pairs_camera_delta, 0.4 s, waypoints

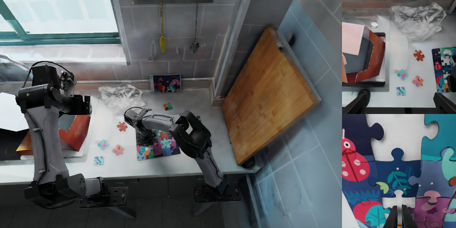R -113 155 977, -1 55 83, 99 -10 7, 8. L -358 -26 735, -5 7 100, 100 -3 5, 92. Camera 919, 1 -54 -84

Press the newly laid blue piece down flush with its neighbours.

R: position x=+2 y=+1 z=+0 rotation rx=-0.2 ry=+0.4 rz=-0.2 grip=+5 | L: position x=+0 y=+0 z=+0
